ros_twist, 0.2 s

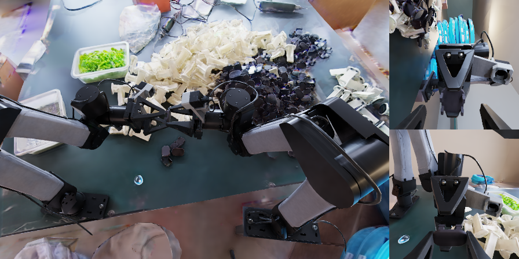R 235 19 177, 0 100 0, 100 0 10, 42. L 230 44 176, 0 -100 0, -8 0 100, 67. Camera -50 -91 632, 48 8 -87, 9 -99 -4

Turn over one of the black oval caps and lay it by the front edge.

right_twist: {linear: {x: 0.000, y: 0.000, z: 0.000}, angular: {x: 0.00, y: 0.00, z: 0.00}}
right_gripper: {position: 0.032}
left_twist: {linear: {x: -0.003, y: -0.018, z: 0.002}, angular: {x: -0.01, y: 0.01, z: -0.03}}
left_gripper: {position: 0.067}
